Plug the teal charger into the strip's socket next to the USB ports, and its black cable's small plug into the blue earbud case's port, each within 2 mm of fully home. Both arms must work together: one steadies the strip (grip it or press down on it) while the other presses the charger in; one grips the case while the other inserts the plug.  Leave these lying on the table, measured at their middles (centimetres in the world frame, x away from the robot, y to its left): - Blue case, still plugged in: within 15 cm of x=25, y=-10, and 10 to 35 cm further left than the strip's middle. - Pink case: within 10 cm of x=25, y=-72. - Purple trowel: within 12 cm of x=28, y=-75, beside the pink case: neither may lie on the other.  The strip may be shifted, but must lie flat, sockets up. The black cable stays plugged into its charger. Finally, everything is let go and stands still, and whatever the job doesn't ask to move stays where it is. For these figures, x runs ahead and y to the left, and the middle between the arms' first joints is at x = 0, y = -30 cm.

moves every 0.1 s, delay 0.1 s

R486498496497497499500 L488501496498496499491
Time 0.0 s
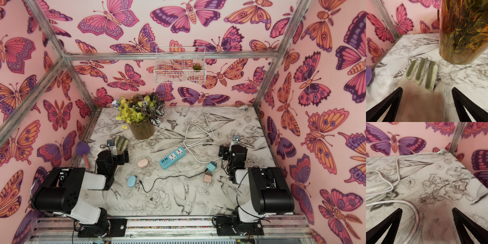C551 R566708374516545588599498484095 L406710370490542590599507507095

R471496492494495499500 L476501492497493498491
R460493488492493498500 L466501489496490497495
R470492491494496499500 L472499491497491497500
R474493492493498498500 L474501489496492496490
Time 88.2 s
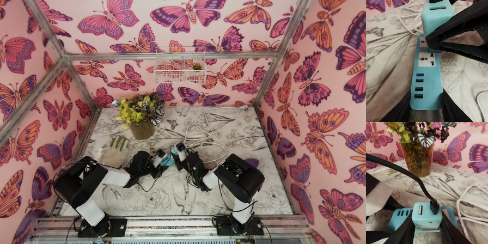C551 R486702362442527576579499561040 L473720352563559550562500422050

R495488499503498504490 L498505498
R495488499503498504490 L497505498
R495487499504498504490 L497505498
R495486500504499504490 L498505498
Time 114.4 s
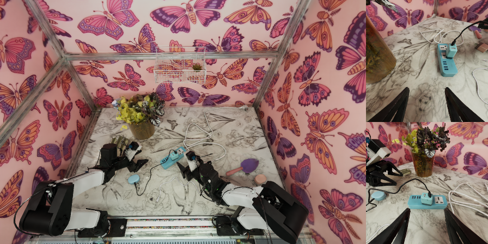C551 R497692345438524575577499564065 L447703356569548554562499421069

hold
hold
hold
hold
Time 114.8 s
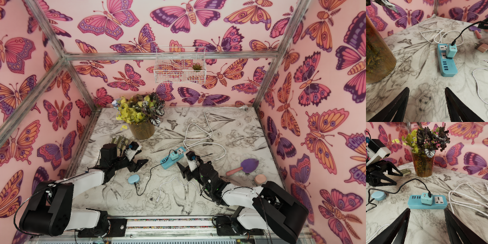C551 R497692345438524575577499564065 L447703356569548554562500421069

hold
hold
hold
hold
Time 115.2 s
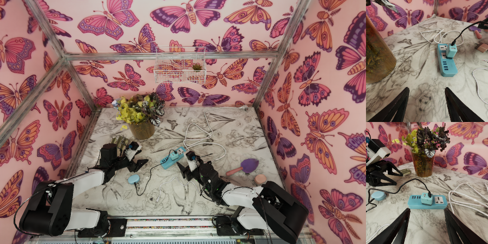C551 R497692345438524575577499564065 L447703356569548554562500421069

done
